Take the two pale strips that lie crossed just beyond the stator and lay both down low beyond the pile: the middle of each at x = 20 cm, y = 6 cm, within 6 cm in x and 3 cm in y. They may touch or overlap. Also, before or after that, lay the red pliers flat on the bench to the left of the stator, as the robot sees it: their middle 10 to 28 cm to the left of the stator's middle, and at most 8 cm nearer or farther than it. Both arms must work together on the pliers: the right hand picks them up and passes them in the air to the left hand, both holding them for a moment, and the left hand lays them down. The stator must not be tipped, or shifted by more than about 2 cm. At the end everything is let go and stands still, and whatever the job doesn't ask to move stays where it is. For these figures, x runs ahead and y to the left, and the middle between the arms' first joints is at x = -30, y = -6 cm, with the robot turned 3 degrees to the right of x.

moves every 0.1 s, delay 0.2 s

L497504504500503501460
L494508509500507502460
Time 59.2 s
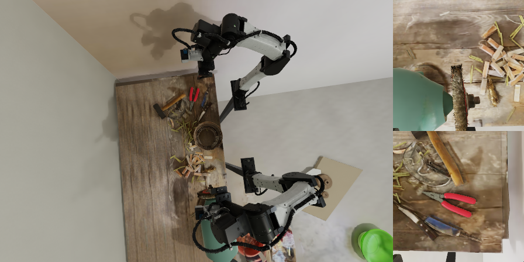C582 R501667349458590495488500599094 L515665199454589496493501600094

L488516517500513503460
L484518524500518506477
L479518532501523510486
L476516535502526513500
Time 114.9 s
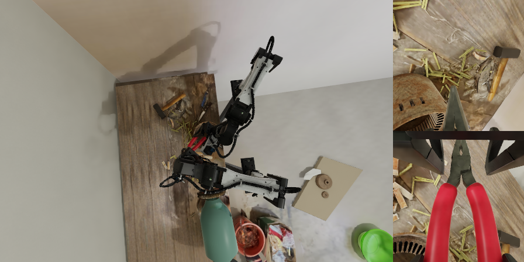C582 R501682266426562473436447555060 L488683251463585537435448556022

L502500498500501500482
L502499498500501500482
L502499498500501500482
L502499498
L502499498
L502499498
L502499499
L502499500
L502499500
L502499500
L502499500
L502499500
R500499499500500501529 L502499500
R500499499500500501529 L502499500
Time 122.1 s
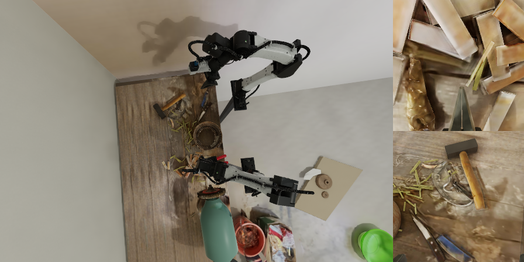C582 R503671338441578480468500595087 L520733233489599504473493596018

L502513501499499494490
L501511501499499493490
L500510501498499493490
L500511501498499492490
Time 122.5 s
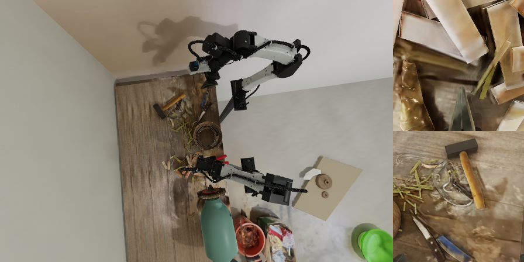C582 R503671338441578480468500595087 L521737233493600502474496596018

L499508501499499494490
L499504502499499495490
L500503502500499496490
L500502502500499496490
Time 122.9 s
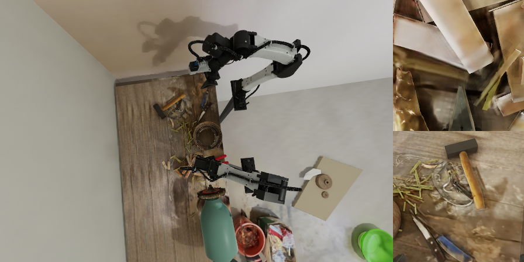C582 R503671338441578480468500595087 L521739232497600501473498596018

L501502501500499496490
L501503501500499496490
L501502501500499497490
L501502501
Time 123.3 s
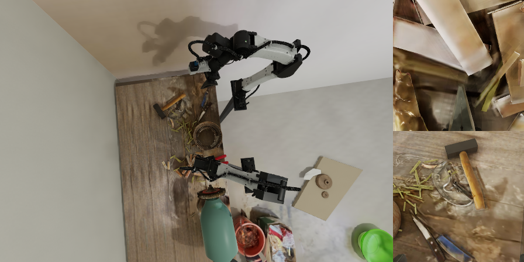C582 R503671338441578480468500595087 L520739233498600501473499596018

L501502501
L501502501
L501502501
L501502500
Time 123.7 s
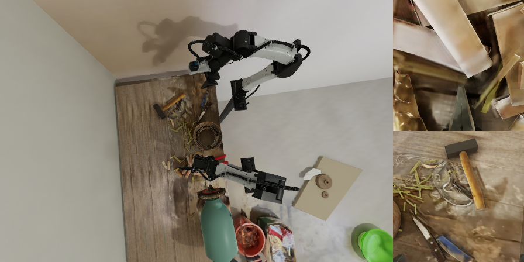C582 R503671338441578480468500595087 L520739233499600500473500596018

L501502500
L501502500500500499514
L501502500500500499513
L501502500500500499512
L502502501
L502502500
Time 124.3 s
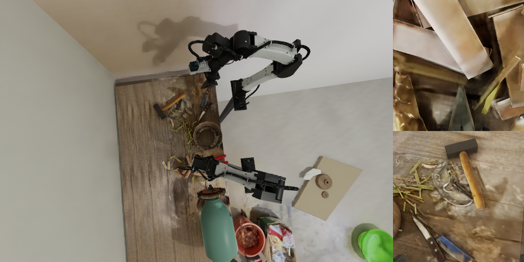C582 R503671338441578480468500595087 L520739232500600500473500596029

L502502500
L502502500
L502502500
L501496501501500503500
L500490501502500505500
L497478501503500510500
L496467501505500516500
L492454501506499521500
L490449501507499523500
L490450500506498522500
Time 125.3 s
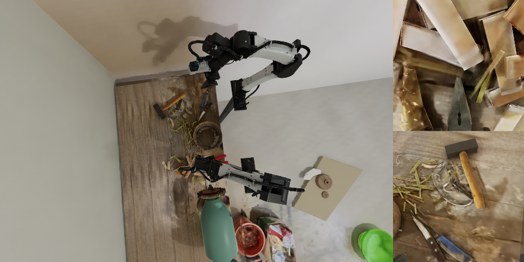C582 R503671338441578480468500595087 L519732233488599503473494596030

L491453498506498521500
L494459497505498518500
L495464497504498515500
L497476496503498510500
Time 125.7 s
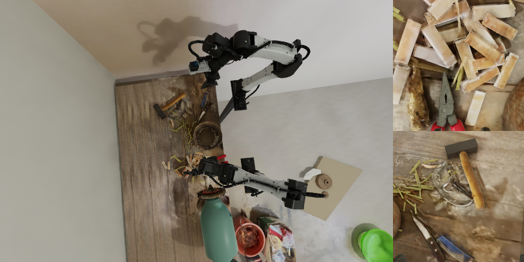C582 R503671338441578480468500595087 L515718234468594509475483595030

L498484496502499507500
L498488496502499505500
L499488497501499505500
L499488498501499505500
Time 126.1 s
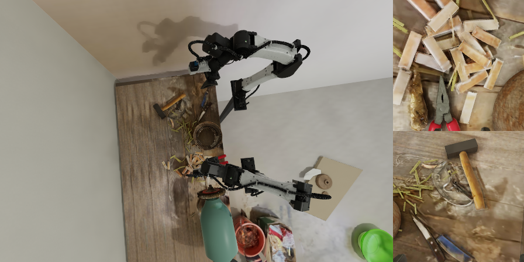C582 R503671338441578480468500595087 L515715233463593509475481595030

L499488498502500505500
L499490498501500504500
L499494499
hold
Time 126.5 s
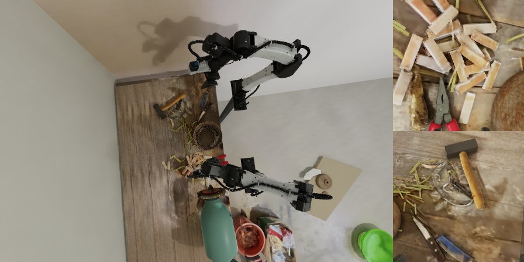C582 R503671338441578480468500595087 L514712233460591510475479594030

hold
hold
hold
hold
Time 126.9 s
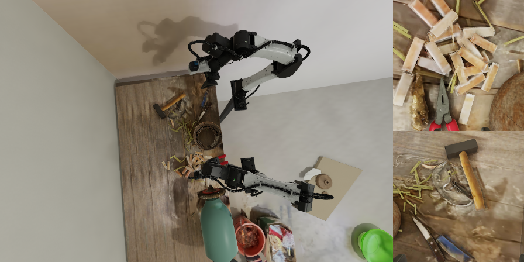C582 R503671338441578480468500595087 L514712233459591510475478594030

hold
hold
hold
hold
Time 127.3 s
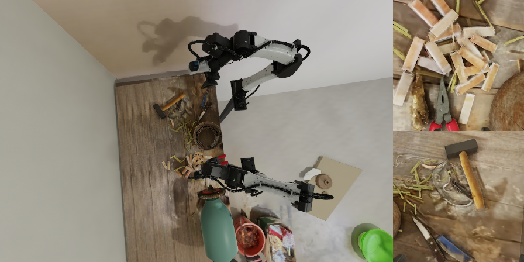C582 R503671338441578480468500595087 L514712233460591510475479594030

hold
hold
hold
hold
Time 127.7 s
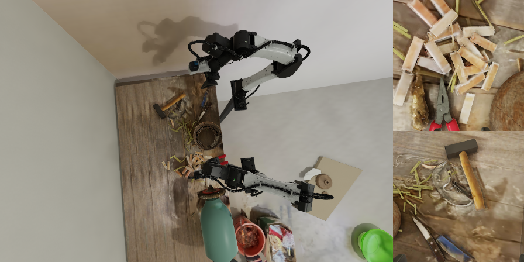C582 R503671338441578480468500595087 L514712233460591510475479595030

done
